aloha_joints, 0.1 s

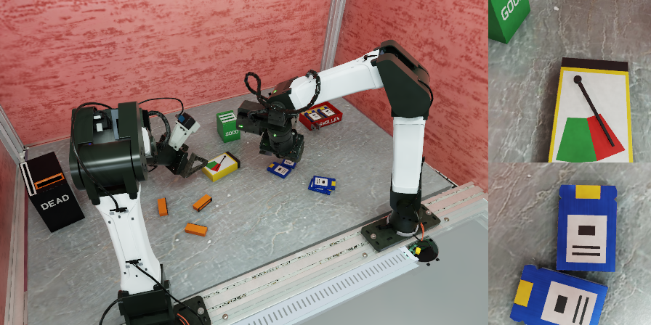R joints 45 104 74 -58 28 90, 292 -130 81, 35 -32 -88, -71 -70 -2, 67. L joints -12 104 58 -5 45 44, 384 101 90, 28 -79 -55, -95 -32 -3, 84. Camera -322 261 701, 68 -30 -67, -41 -91 -1
[-0.209, 1.819, 1.010, -0.082, 0.788, 0.762, 0.89, 0.779, 1.815, 1.285, -1.012, 0.494, 1.566, 0.71]

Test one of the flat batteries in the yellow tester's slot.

[-0.215, 1.829, 1.026, -0.119, 0.832, 0.785, 0.89, 0.778, 1.832, 1.307, -1.063, 0.541, 1.605, 0.72]
